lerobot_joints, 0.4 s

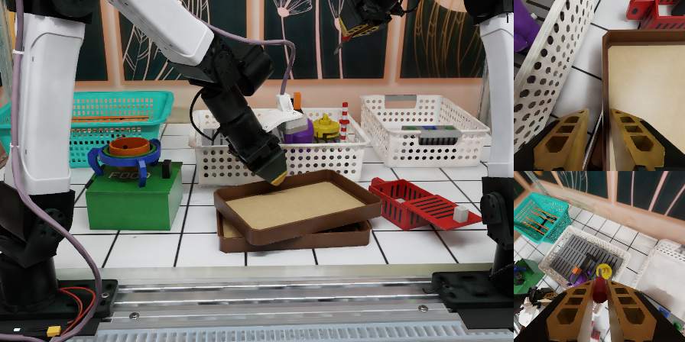R joints 9 111 117 -58 -24 -14, 478 -171 271, 50 47 -72, 54 -82 -16, 14. L joints -43 104 63 -20 11 20, 285 -12 53, 21 -48 -85, -92 -39 -1, 24. Camera -572 51 403, 93 -4 -37, -4 -100 0
{"right_j1.pos": 8.9, "right_j2.pos": 110.6, "right_j3.pos": 116.7, "right_j4.pos": -57.9, "right_j5.pos": -23.6, "right_j6.pos": -13.6, "right_grip.pos": 15, "left_j1.pos": -43.4, "left_j2.pos": 103.6, "left_j3.pos": 63.1, "left_j4.pos": -19.9, "left_j5.pos": 11.4, "left_j6.pos": 20.4, "left_grip.pos": 26}

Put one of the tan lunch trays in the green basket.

{"right_j1.pos": 9.0, "right_j2.pos": 110.7, "right_j3.pos": 117.1, "right_j4.pos": -58.3, "right_j5.pos": -23.5, "right_j6.pos": -13.3, "right_grip.pos": 0, "left_j1.pos": -44.2, "left_j2.pos": 105.2, "left_j3.pos": 62.8, "left_j4.pos": -19.2, "left_j5.pos": 10.7, "left_j6.pos": 19.2, "left_grip.pos": 25}
